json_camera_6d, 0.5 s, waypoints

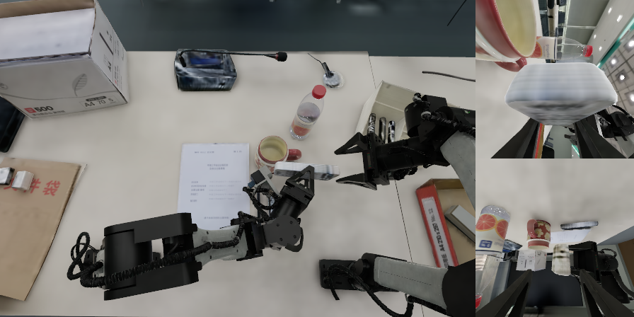R 244 18 585, -69 21 70, -9 92 -37, 68. L 170 40 610, 54 -77 35, -2 -43 -90, 47. Camera 728, 0 -34 -94
{"right": {"position": [0.244, 0.018, 0.585], "rotation": [0.722, 0.318, 0.615, -0.090, 0.924, -0.372], "gripper": 0.068}, "left": {"position": [0.170, 0.040, 0.610], "rotation": [-0.842, -0.479, 0.246, -0.020, -0.430, -0.903], "gripper": 0.047}}

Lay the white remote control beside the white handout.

{"right": {"position": [0.304, 0.016, 0.539], "rotation": [0.768, 0.096, 0.633, 0.038, 0.980, -0.193], "gripper": 0.070}, "left": {"position": [0.090, 0.058, 0.612], "rotation": [-0.699, -0.667, 0.257, 0.255, -0.568, -0.782], "gripper": 0.002}}
